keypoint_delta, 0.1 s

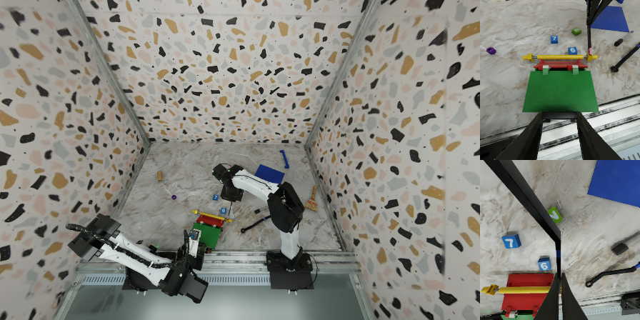R -10 788 396, 1 100 7, 97 1 -24, 4. L -146 782 182, 19 64 74, 97 -1 -24, 47. Camera 872, 3 76 64, 100 -4 0

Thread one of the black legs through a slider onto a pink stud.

R500506503504500499496500502 L500500500457501510543500489
